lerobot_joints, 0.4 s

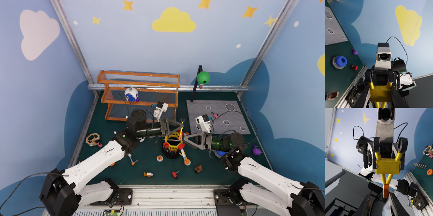R joints 34 55 25 49 -51 80, 161 -34 325, 7 98 19, 42 14 -90, 26. L joints -39 67 50 12 40 -63, 211 -12 341, 18 -98 -7, -40 -14 91, 29. Camera -138 74 882, 64 -2 -77, 0 -100 2
{"right_j1.pos": 34.1, "right_j2.pos": 55.0, "right_j3.pos": 25.2, "right_j4.pos": 49.0, "right_j5.pos": -50.6, "right_j6.pos": 79.5, "right_grip.pos": 28, "left_j1.pos": -39.4, "left_j2.pos": 66.6, "left_j3.pos": 50.1, "left_j4.pos": 11.7, "left_j5.pos": 39.9, "left_j6.pos": -62.8, "left_grip.pos": 31}

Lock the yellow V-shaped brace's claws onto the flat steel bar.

{"right_j1.pos": 26.0, "right_j2.pos": 50.5, "right_j3.pos": 20.2, "right_j4.pos": 51.7, "right_j5.pos": -59.5, "right_j6.pos": 84.5, "right_grip.pos": 28, "left_j1.pos": -39.4, "left_j2.pos": 66.6, "left_j3.pos": 50.1, "left_j4.pos": 11.7, "left_j5.pos": 39.9, "left_j6.pos": -62.8, "left_grip.pos": 17}
